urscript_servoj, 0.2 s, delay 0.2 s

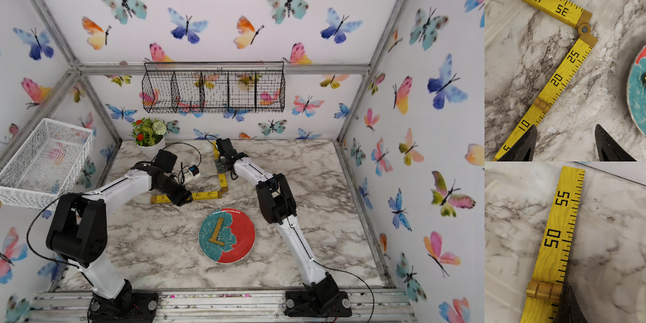R joints 31 154 130 -26 6 5, 578 15 16, 60 24 -76, 39 -92 1, 0. L joints -18 101 70 -38 14 29, 363 151 89, 25 -32 -91, -76 -65 2, 63. Camera -121 -63 884, 63 -1 -77, -1 -100 0
servoj([0.5413, 2.6878, 2.2765, -0.4491, 0.1043, 0.0880]) # right
rq_move(255) # right
servoj([-0.3066, 1.7698, 1.2202, -0.6622, 0.2429, 0.5076]) # left
rq_move(83) # left

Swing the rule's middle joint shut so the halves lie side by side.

servoj([0.5546, 2.7490, 2.3611, -0.4603, 0.0726, 0.0611]) # right
